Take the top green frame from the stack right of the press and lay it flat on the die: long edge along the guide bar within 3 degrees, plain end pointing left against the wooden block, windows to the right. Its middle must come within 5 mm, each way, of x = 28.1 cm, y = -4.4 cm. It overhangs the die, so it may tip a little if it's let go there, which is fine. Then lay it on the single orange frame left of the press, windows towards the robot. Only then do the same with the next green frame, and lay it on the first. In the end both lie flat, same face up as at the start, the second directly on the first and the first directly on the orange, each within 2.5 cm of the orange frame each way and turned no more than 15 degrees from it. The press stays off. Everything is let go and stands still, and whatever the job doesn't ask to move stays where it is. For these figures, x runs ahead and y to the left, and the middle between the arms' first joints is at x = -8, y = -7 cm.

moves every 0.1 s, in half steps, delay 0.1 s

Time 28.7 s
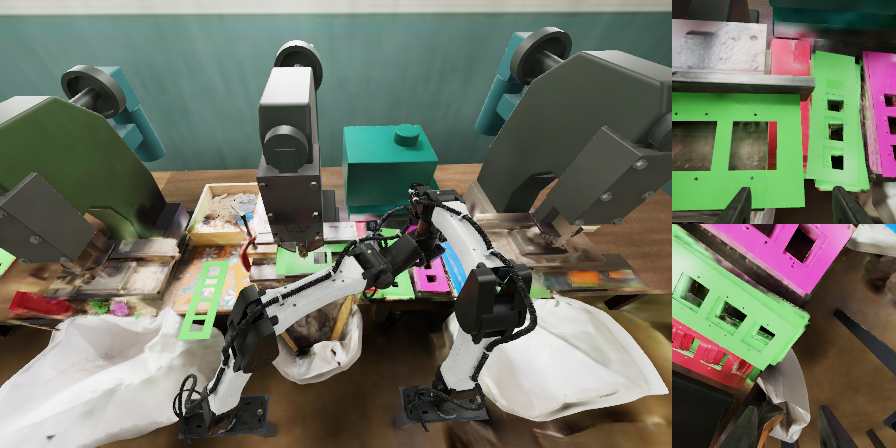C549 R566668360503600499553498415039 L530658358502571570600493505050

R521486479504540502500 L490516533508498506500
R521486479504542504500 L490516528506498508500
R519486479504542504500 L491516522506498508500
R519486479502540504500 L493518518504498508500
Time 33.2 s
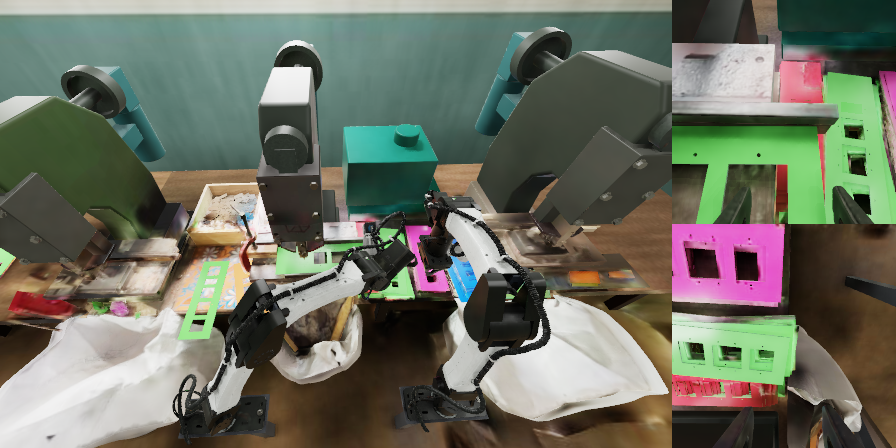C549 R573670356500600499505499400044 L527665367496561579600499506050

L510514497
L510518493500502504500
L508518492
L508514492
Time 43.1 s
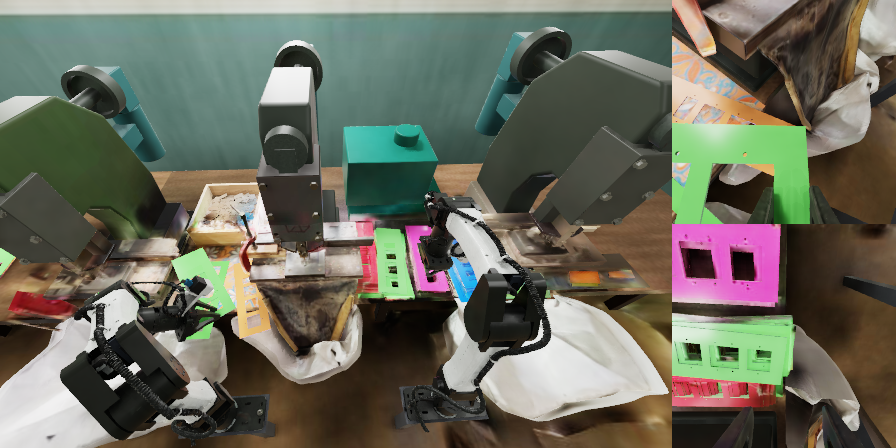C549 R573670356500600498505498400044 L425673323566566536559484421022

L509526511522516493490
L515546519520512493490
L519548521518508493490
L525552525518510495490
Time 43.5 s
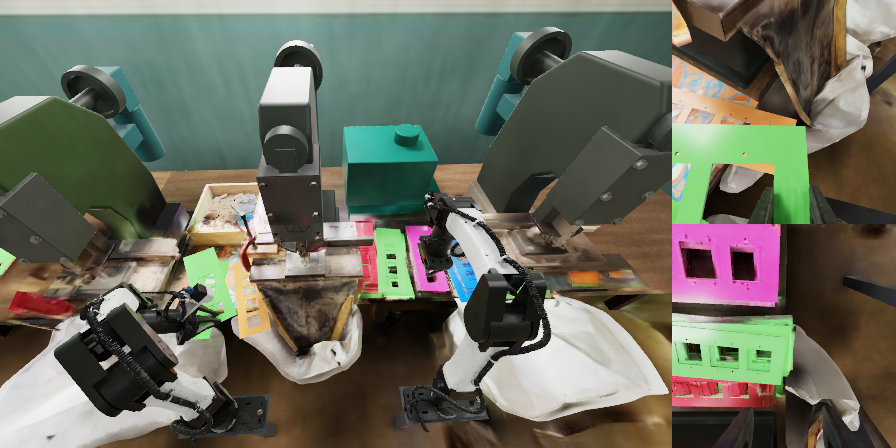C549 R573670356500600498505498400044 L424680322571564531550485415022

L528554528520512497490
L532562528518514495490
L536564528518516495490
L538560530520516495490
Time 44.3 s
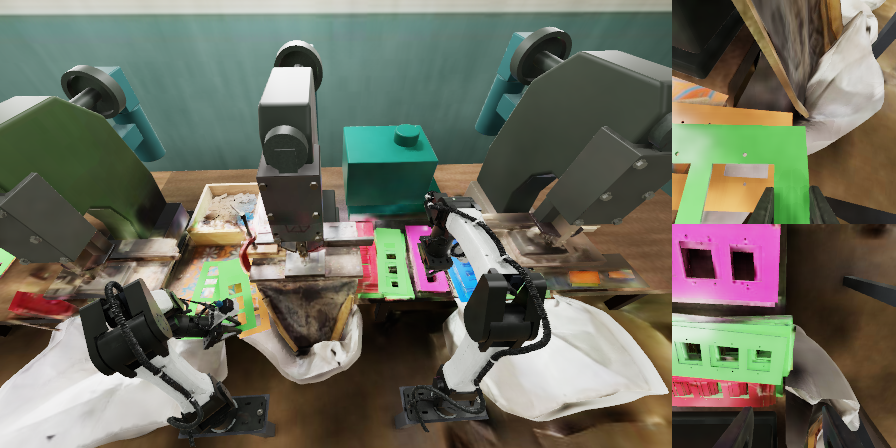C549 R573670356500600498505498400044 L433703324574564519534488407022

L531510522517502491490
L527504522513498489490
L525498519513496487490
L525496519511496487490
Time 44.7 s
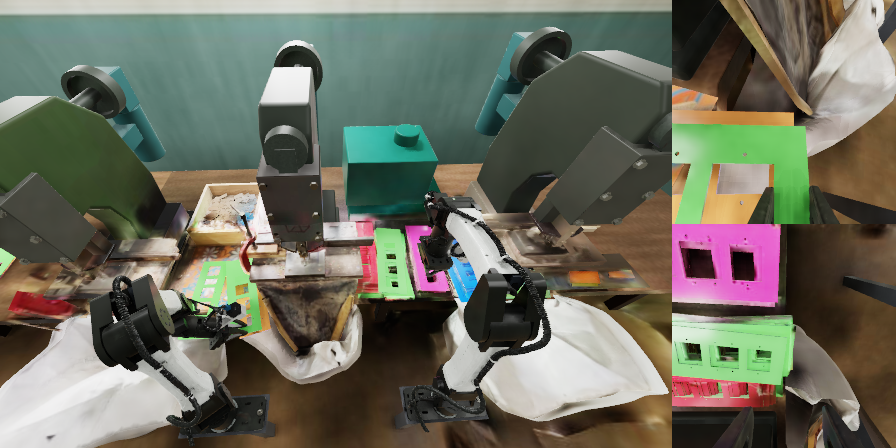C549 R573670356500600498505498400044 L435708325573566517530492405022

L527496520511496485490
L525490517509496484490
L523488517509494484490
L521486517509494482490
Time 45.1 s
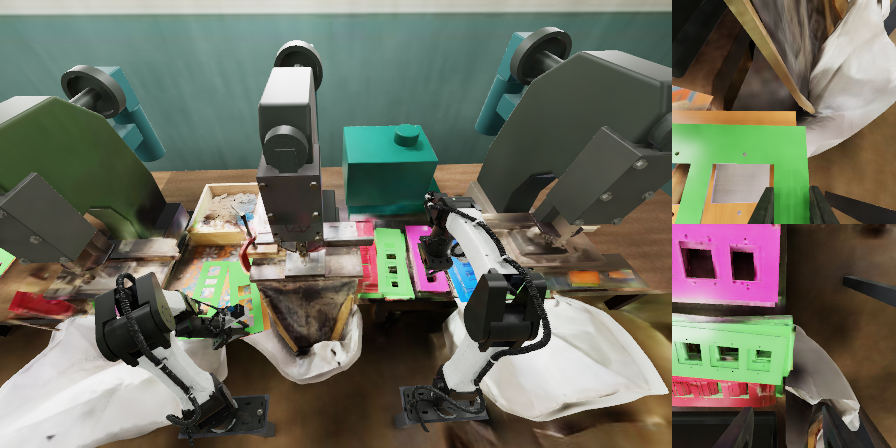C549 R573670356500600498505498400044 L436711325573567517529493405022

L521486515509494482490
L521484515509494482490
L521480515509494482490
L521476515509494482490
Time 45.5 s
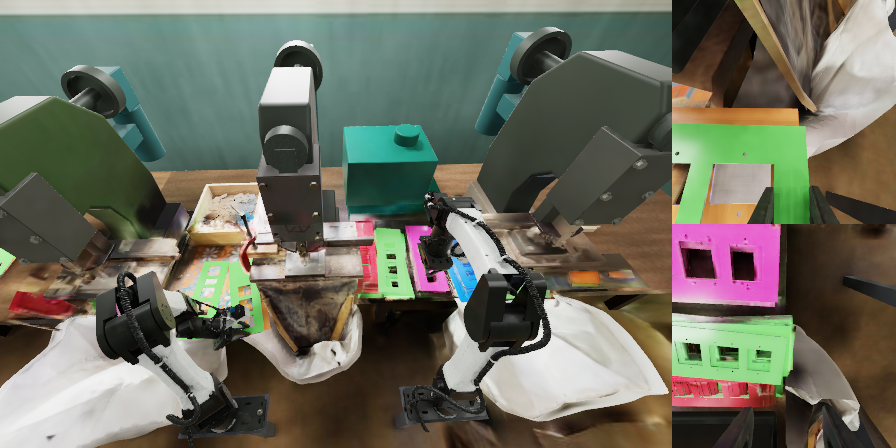C549 R573670356500600498505498400044 L436712325572567517530493405022

L521476513509494482490
L521476513509494482490
L521476513509496482490
L521476515509496482490
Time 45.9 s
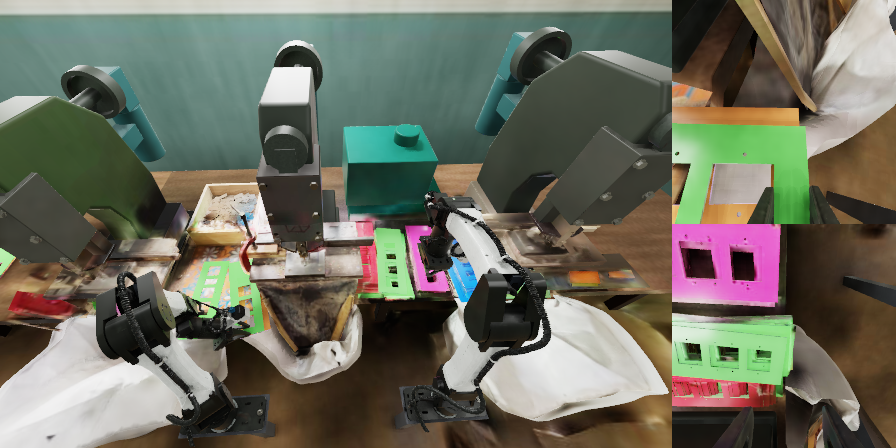C549 R573670356500600498505498400044 L436712325572567518530493405022

L521474515509496482490
L521474515509494482490
L521474515509494482490
L521474515509496482490
L521474515509496482490
L521474515509496482490
L521474515509496482490
L521474515509496482490
L521474515509496482490
L519476513509494482490
L515478511507494484490
L512482509505496488490
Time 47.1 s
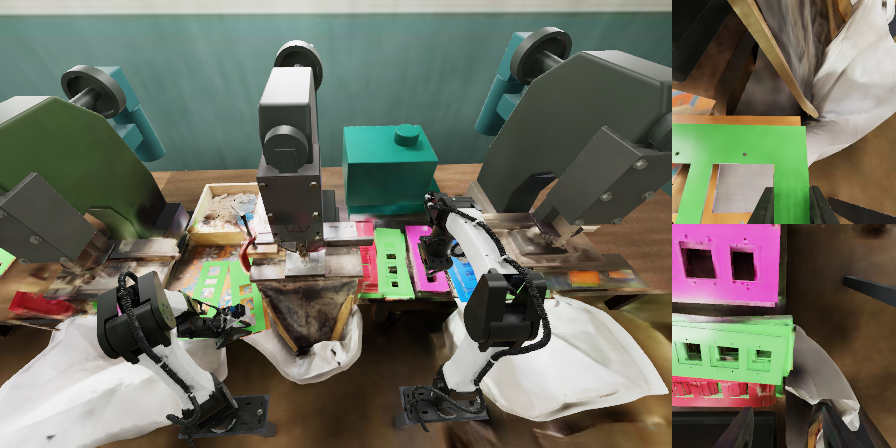C549 R573670356500600498505498400044 L437711326574564519530494405022

L512484507505496490490
L510486505505496490490
L510486505503496490490
L510486505503496490490
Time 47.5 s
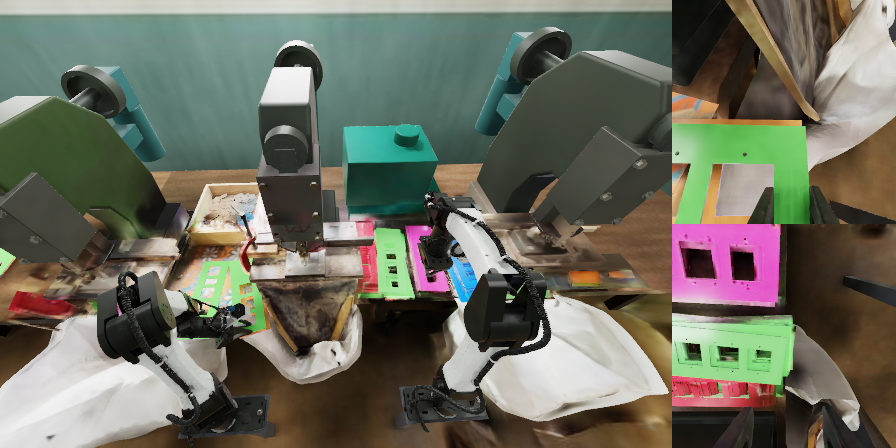C549 R573670356500600498505498400044 L437711327575564520530494405022

L510486505503498490490
L510486505503498490490
L510486505503496490490
L510492507503496490490
L510498507501498488490
L510500507501498488490
L509504511503498488490
L505502518505496490490
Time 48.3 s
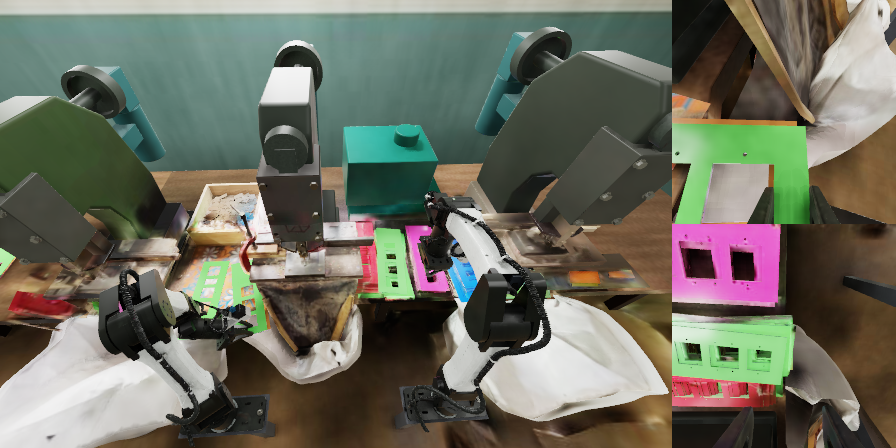C549 R573670356500600498505498400044 L438712326576562518530491405022

L503502518506498492490
L501502516504498494490
L499504514502498496490
L501506512
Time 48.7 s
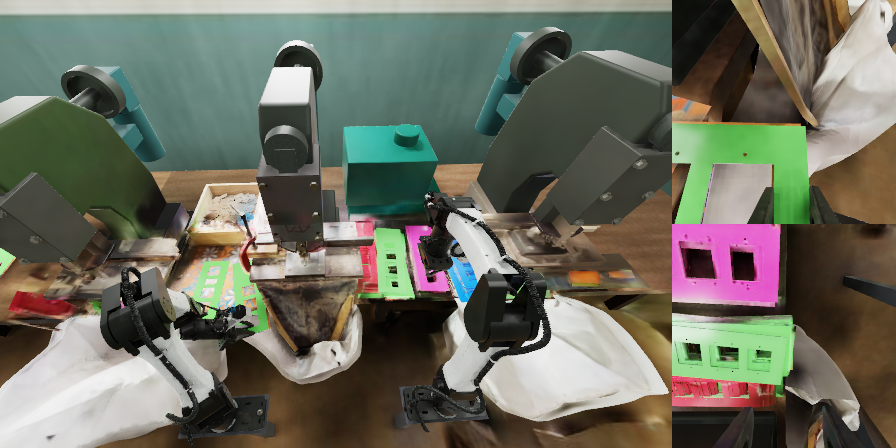C549 R573670356500600498505498400044 L439714327578560519530492405022

L501508510500496494490
L502508508500496494490
L500500500500500500490
L500500500500500500490
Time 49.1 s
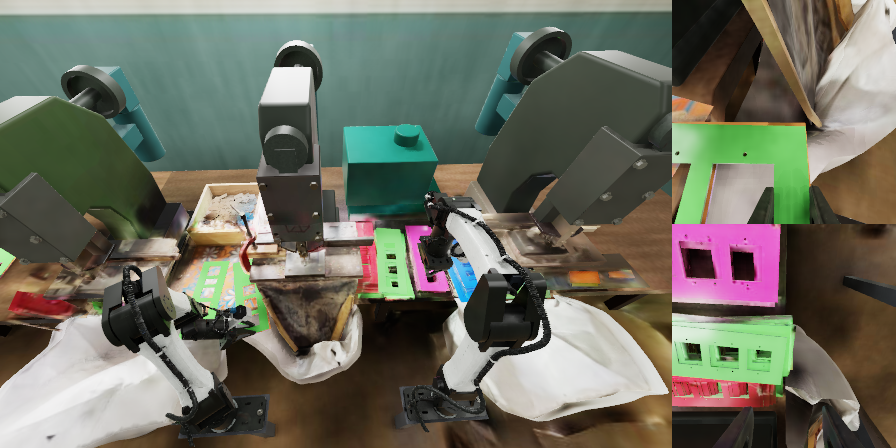C549 R573670356500600498505498400044 L439715327578559520530494405022

hold
hold
L500500500500500500509
hold
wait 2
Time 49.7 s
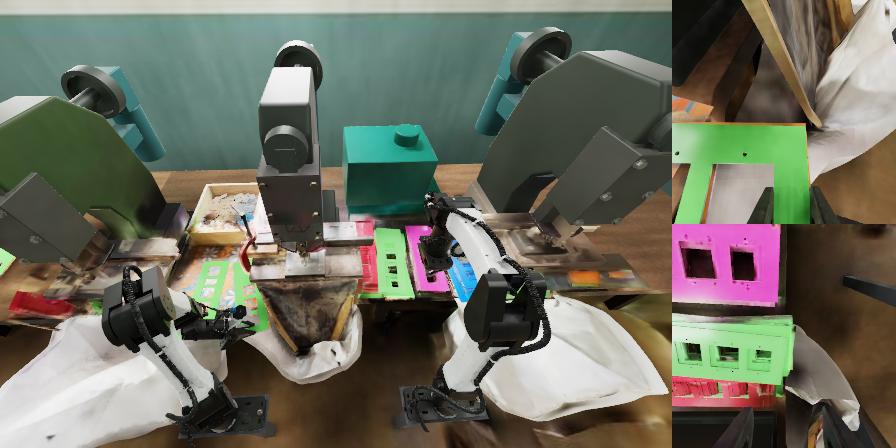C549 R573670356500600498505498400044 L439715327578559521530494405022

hold
L500500500500500500514
L500500500500500500514
L500500500500500500509
hold
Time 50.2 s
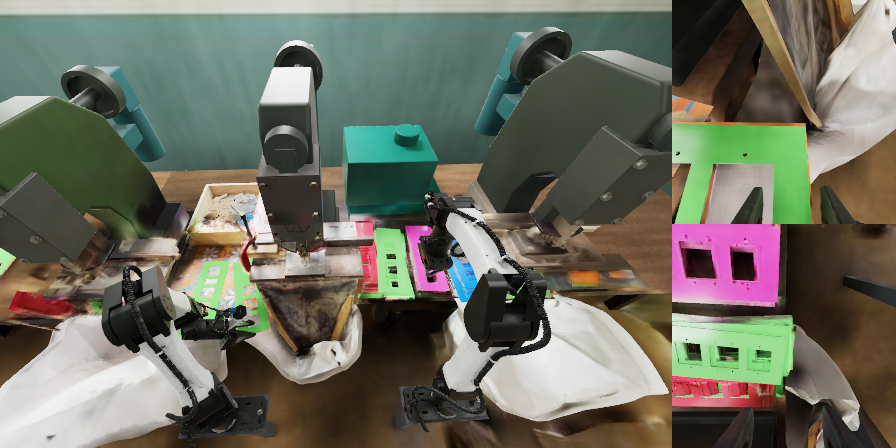C549 R573670356500600498505498400044 L439715327578559521530494405036

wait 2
R494504502 L496496498
R488510503 L490494497
R471526508502504500500 L478480495500492500500
R459540512504508500500 L466466492498486500500
R439554521508510502500 L455442489498478498500
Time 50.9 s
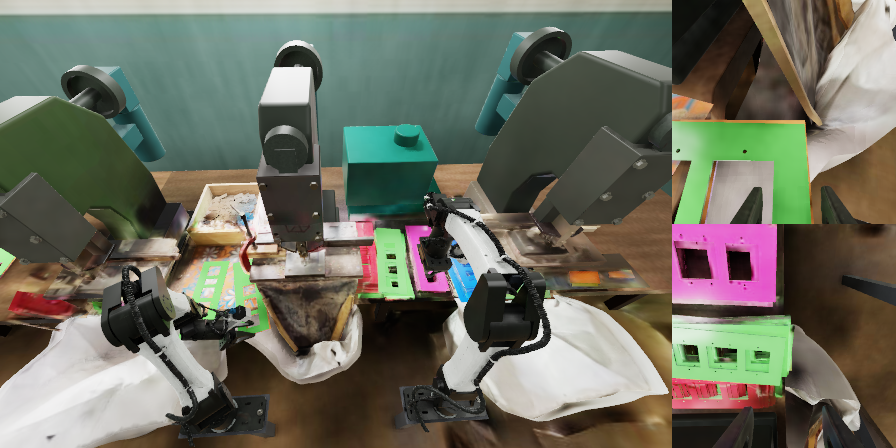C549 R572671355500600497503497400044 L438715327578559521531494405036

R432560530510512503500 L451422489500474500500
R438554535512514503500 L461420490500478498500
R440560537512514503500 L467414490496480498500
R442570535510514503500 L471410488494480496500
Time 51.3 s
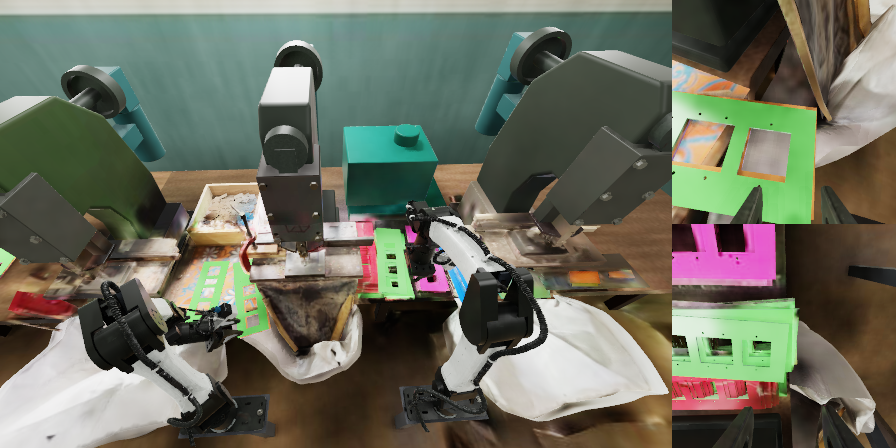C549 R563678356500600500500500400044 L430706326573560533543496410036

R444576531506514502500 L471408490494480498500
R446586531506512502500 L478400493490470501500
R450590531506512502500 L488398493486462501500
R462572526506508502500 L496420494486468499500
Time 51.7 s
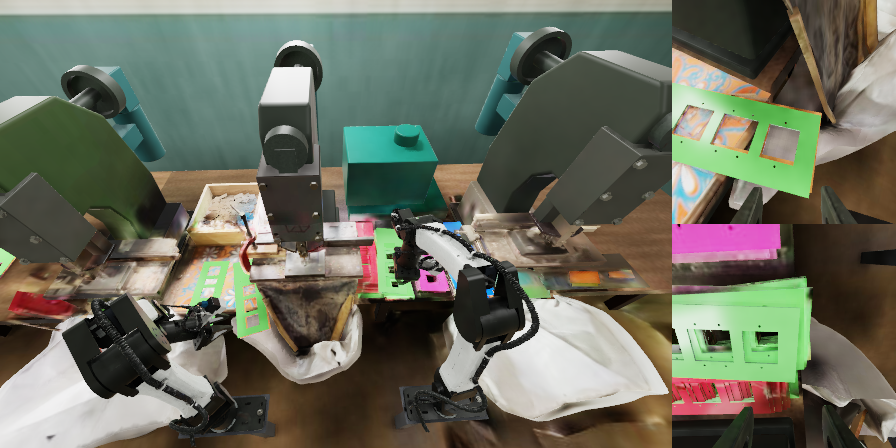C549 R556687358499600502494502400044 L425694326567562540553498415036

R473566524504506502500 L502422494482462499500
R479564521504504502500 L506422496478456499500
R483564515 L508408500478450505500
R483564511 L510400501478446507500
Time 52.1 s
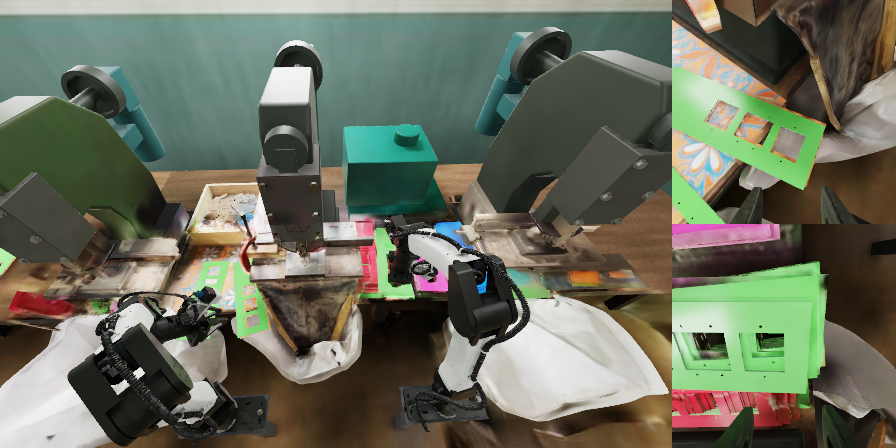C549 R553695360499600504491504400044 L425682326556567549567498426036

R485550511 L506402502476442505500
R485540509 L500404504476440505500
R486532507 L498408504478440507500
R488530503 L496416504480442507500
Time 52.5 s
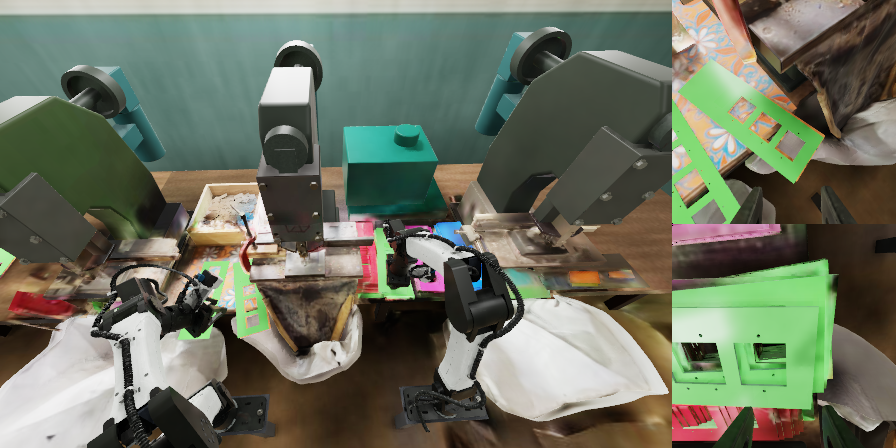C549 R553699361499600505490505401044 L427667327540574553582497443036

R488530503 L492432502484450507500
R488530501 L486442501488454505500
R488530499 L484448499492460508500
R488528499 L486448501496466508500
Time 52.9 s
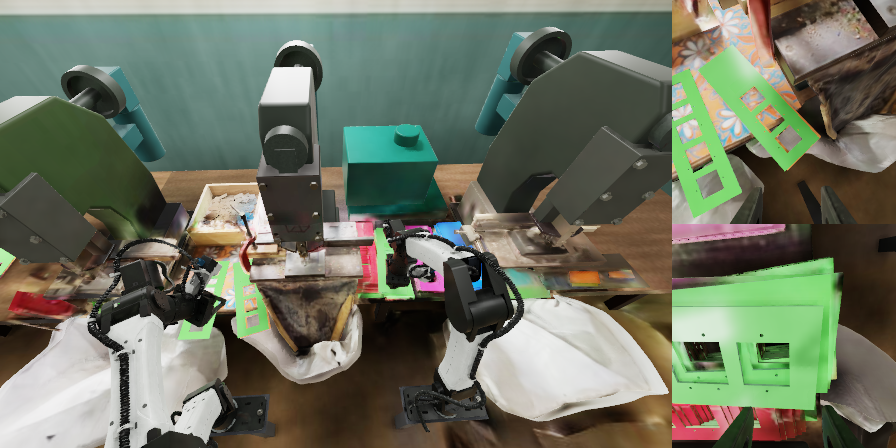C549 R553699361498600506490506401044 L429659327528581552591495460036

R488528499 L488448503499472510500
R488528499 L488452503503476510500
R488528499 L488458505506480508500
R488528499 L488458505506480508500
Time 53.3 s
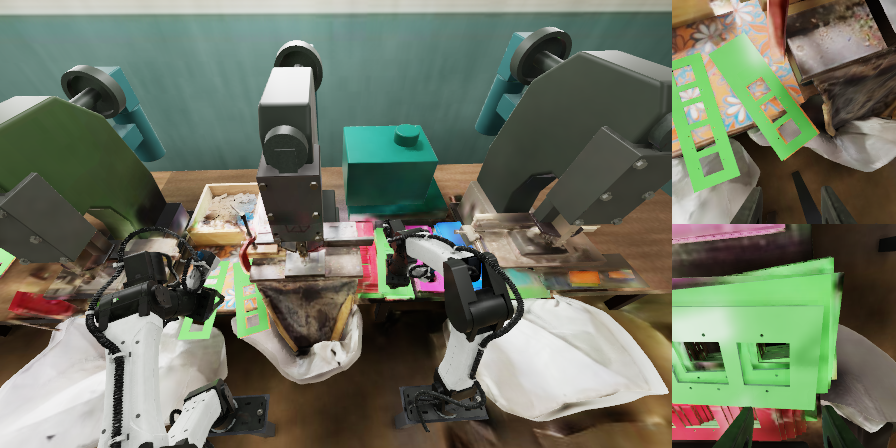C549 R553699361498600506490506401044 L429655327521584549595494470036

R490524497 L490454505508482508500
R494514500 L490452507509484511500
R498504502 L490458507510484509500
L488464507510488509500
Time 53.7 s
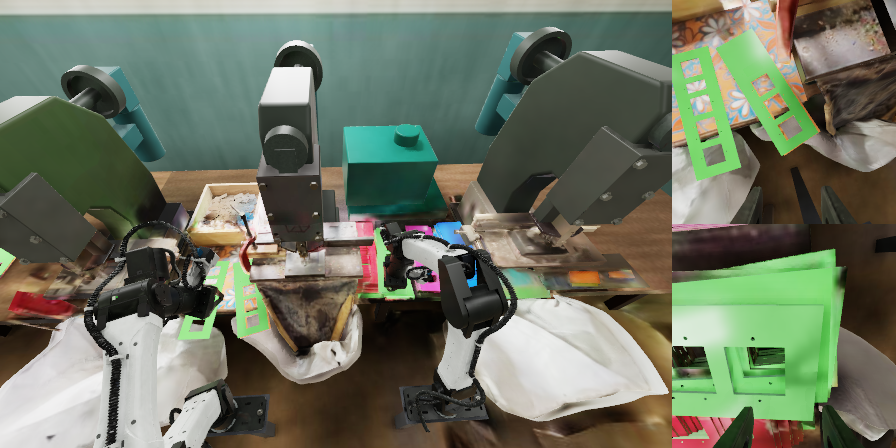C549 R551702361499600504491504400044 L429653326517586549597496475036

L488468507510490507500
L487468509512492507500
L489468511514494507500
L489468511514494507500
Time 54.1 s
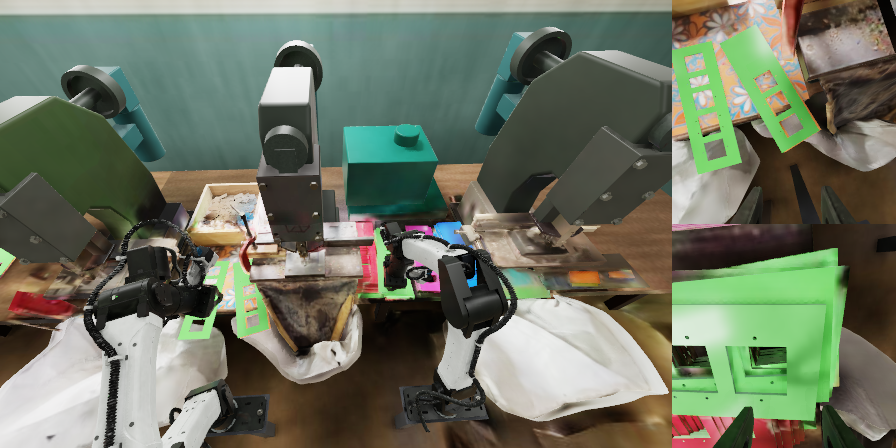C549 R551702361499600504491504400044 L429652326515587548597496478036

L491468512514496507500
L491468512514496507500
L491468512514496507500
L491468512514496507500
L491468512514496507500
L491468512514496507500
L491468512514496507500
L491472512512496505500
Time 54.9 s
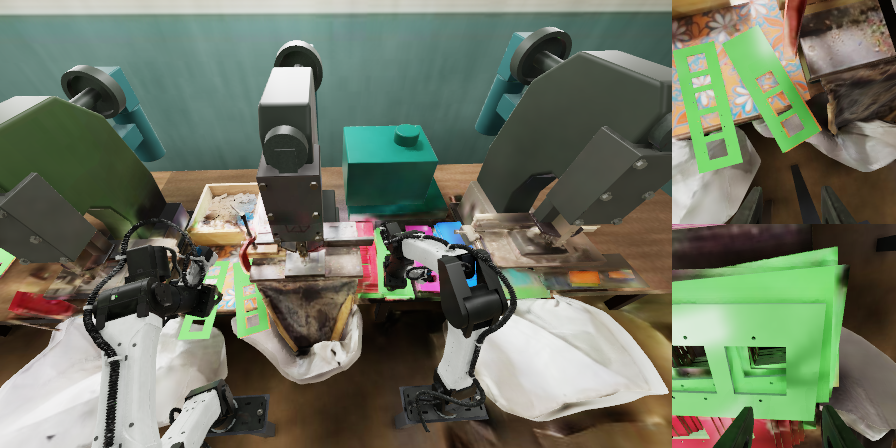C549 R551703361498600504491504400044 L428652326514586549598497478036

L494480508510498505500
L496488508508498502500
L496492506506498502500
L496492508506498502500
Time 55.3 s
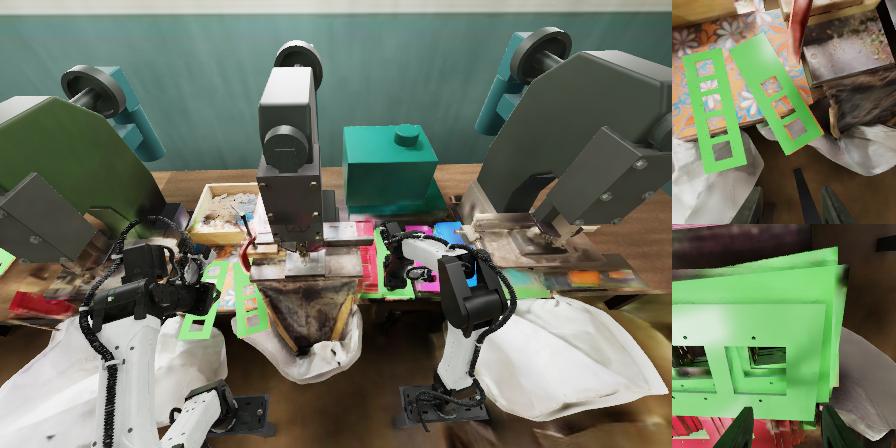C549 R551703361498600504491504400044 L428650326512585551598498479036

L496492508506500502500
L498492508506500502500
L498492508506500502500
L498492508506500502500
L496492508506500502500
L496492508506500502500
L496492508506500502500
L496492508506500502500
R500504498 L496492508506500502500
R500510496498500498500 L496492508506500502500
R502514494 L498494506
R503518490494500498500 L498494506
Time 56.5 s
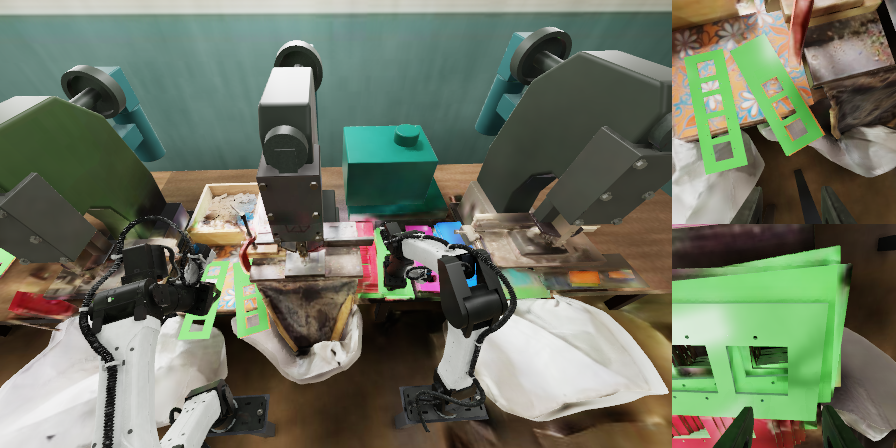C549 R551703361498600504491504400044 L428649327512585551598499479036

R503520488494500498500 L500496504
R503518488494500498500
R503518486494500498500
R503518486492500498500
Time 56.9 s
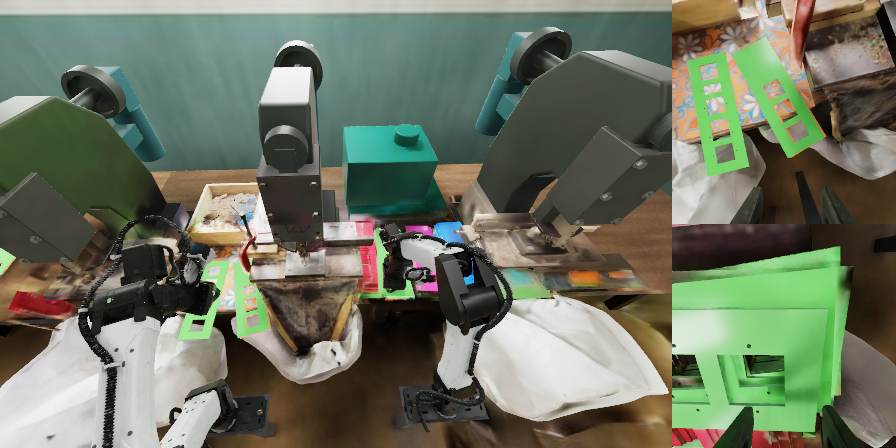C549 R551705361499600502491502400044 L428649327511584552598500479036

R505520484492500498500
R503520484492500498500
R503518484492500498500
R505518484492500498500
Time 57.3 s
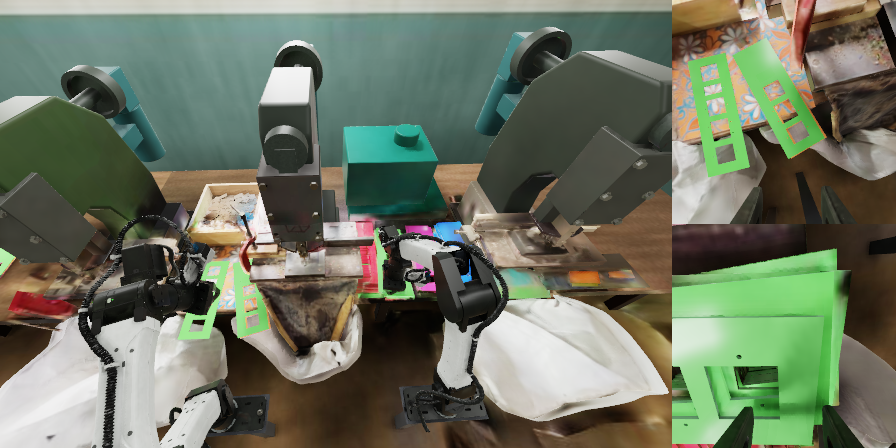C549 R552707360500600500491500400044 L428649327511584553598500479036

R505520484492500498500
R505520484492500498500
R505524482490500497500
R500500500500500500500
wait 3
R500500500500500500460
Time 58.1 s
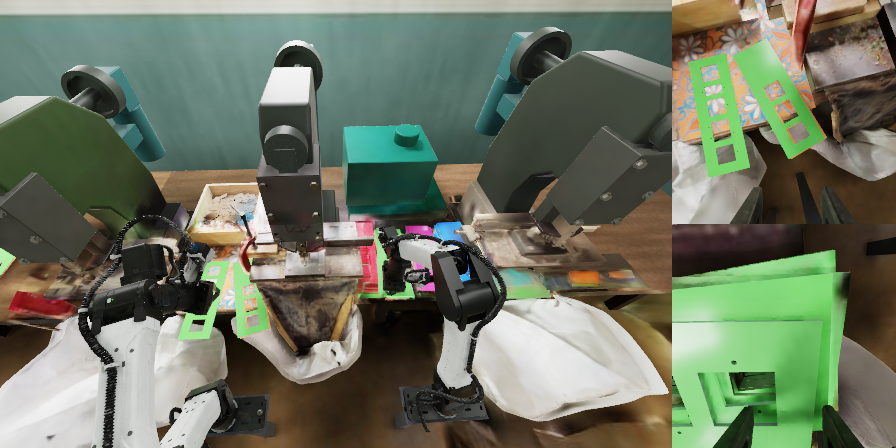C549 R552708360500600499491499400044 L428648327511584553598500479036

R500500500500500500460
R500502496498500500478
R500502496498500500479
R502500496498500500479
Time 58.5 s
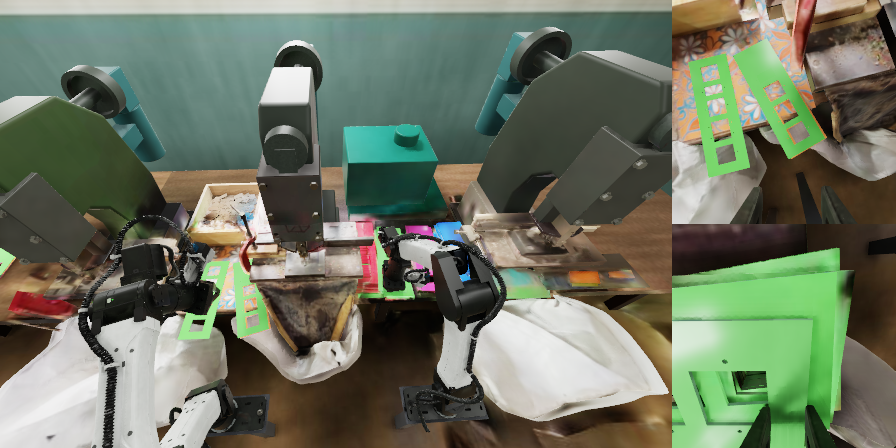C549 R552708360500600499491499400022 L428648327511584553598500479036

hold
R500502496
hold
hold
hold
R502500496
hold
hold
hold
R502502496
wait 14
R500494496
R500488496
R506466494500496498490
R513442491502492498490
R525404483504484498490
R535368478506476498490
R545336481512470499490
R534364500518476501490
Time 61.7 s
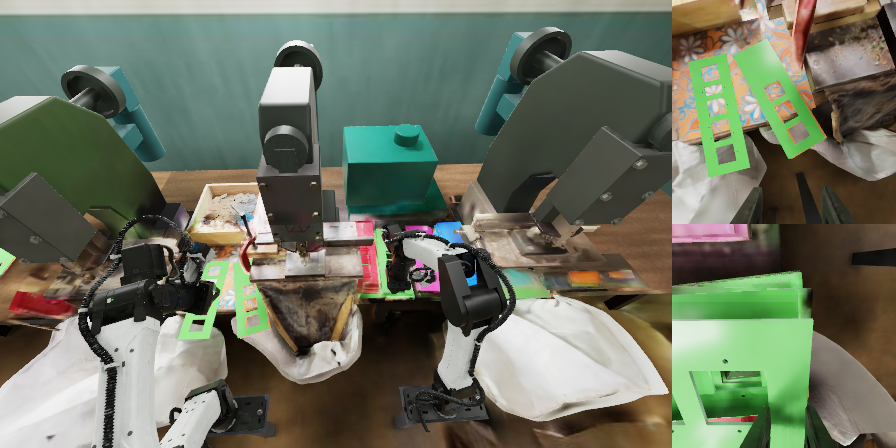C549 R555700356501600495498495400022 L428648327511584553598500479036

R536362494520474499490
R541362484516470497490
R549340483518466497490
R553330485522462497490
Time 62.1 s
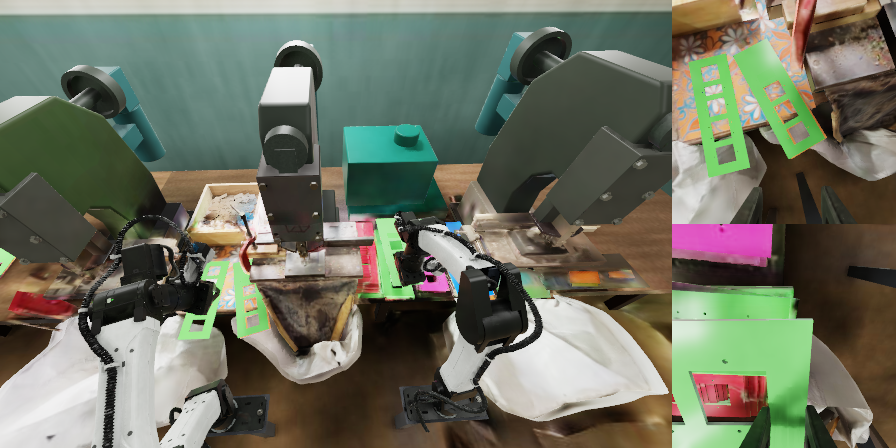C549 R560684354500600498510498400022 L428648327511584553598500479036

R551338479522460497490
R544370470518454497490
R538398470514450497490
R528426474512444499490
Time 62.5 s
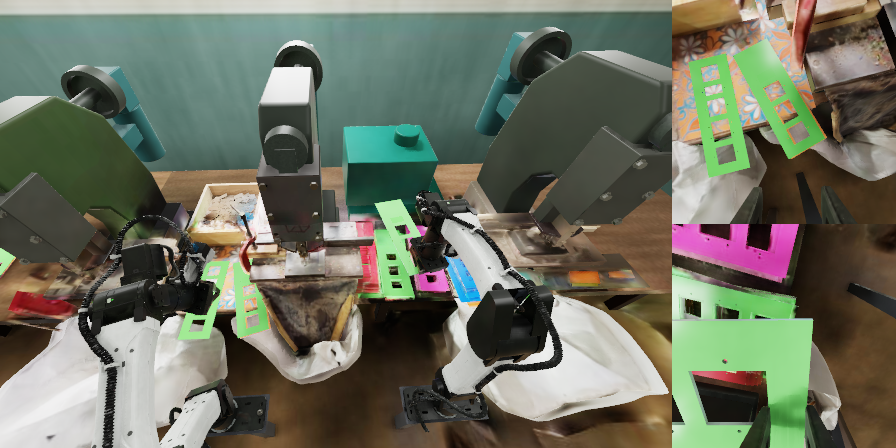C549 R567665352499600504527504404022 L428648327511584553598500479036

R519442481514442501490
R513452485516440501490
R511454489520438503490
R511456491522438503490
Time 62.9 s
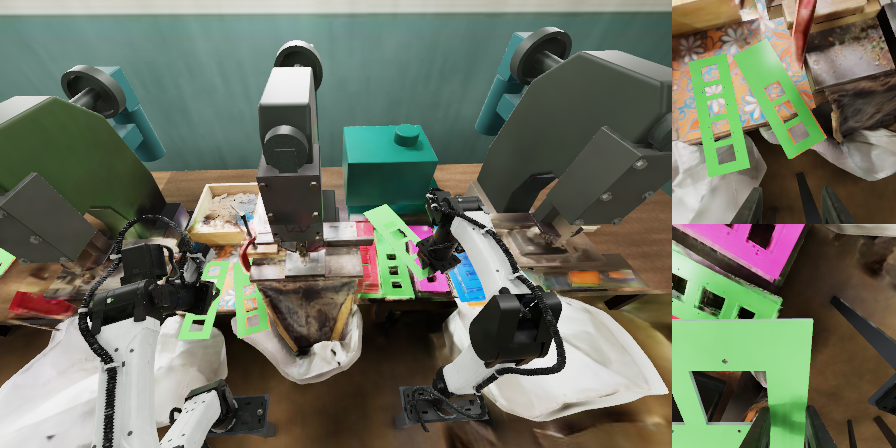C549 R570662348498600500551501414022 L428648327511584553598500479036

R513460491520438505490
R511464489518438505490
R511468487516438505490
R507468486518436503490
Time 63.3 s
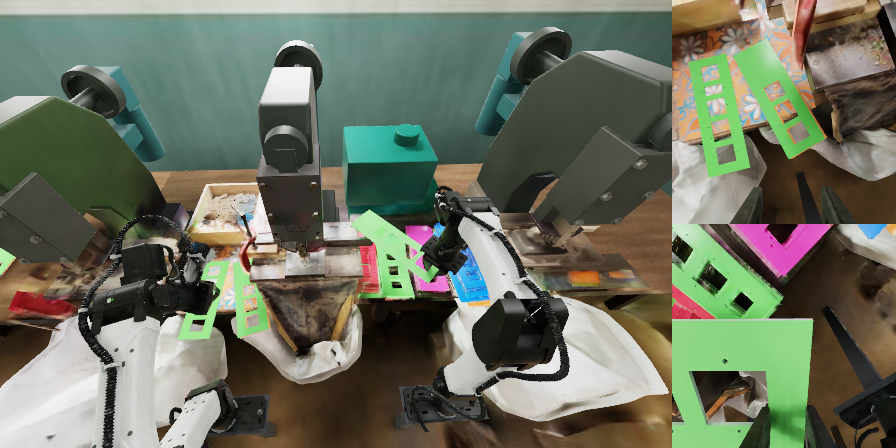C549 R573660347495600500573503432022 L428648327511584553598500479036

R507470484518436503490
R499472480516438503490
R495476476516438501490
R488482471514438499490
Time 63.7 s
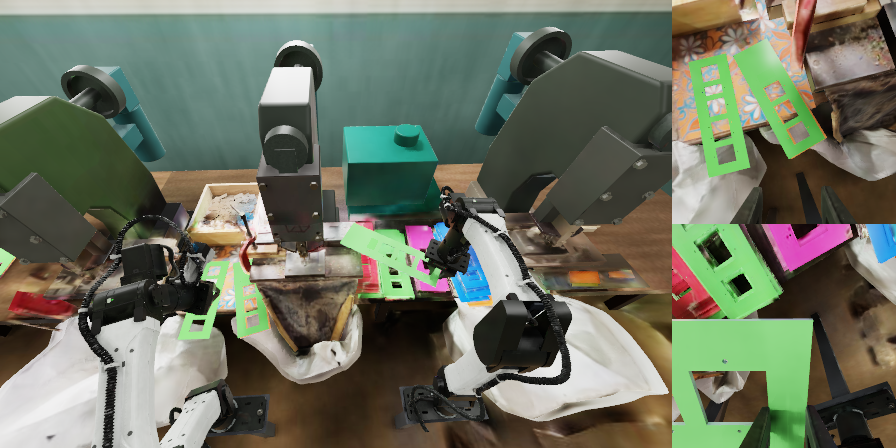C549 R574660345494600498589505456022 L428648327511584553598500479036

R482484469514438497490
R474486468514440493490
R468486470515442491490
R455488475515450491490
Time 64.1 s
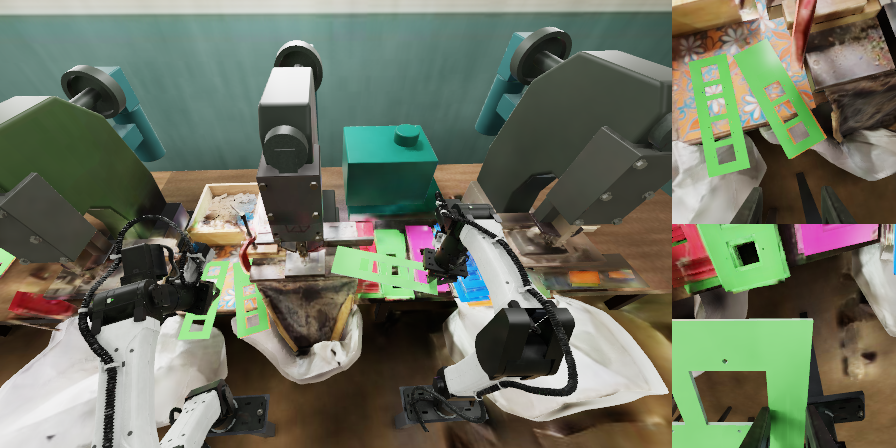C549 R571662340495600495598504482022 L428648327511584553598500479036

R445488481517460491490
R430488490516474495490
R426486498518486497490
R436482506520498499490
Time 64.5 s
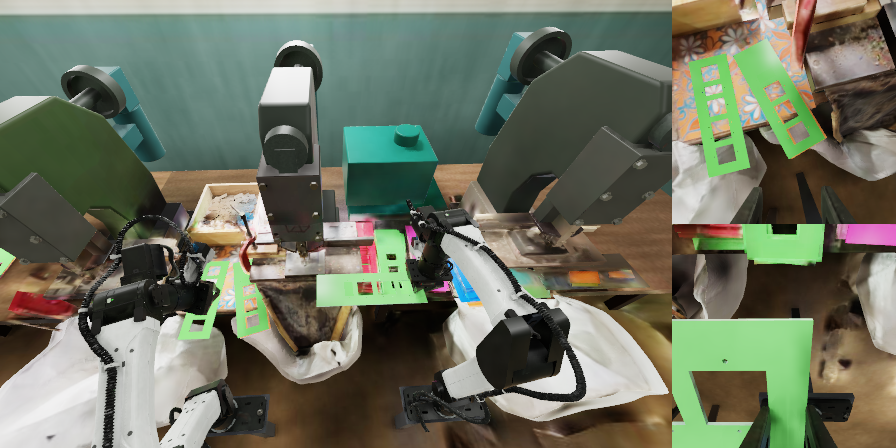C549 R560663335499600493600501505022 L428648327511584553598500479036

R443484513520504501490
R451484519520508501490
R456486526520508503490
R460486530520508503490
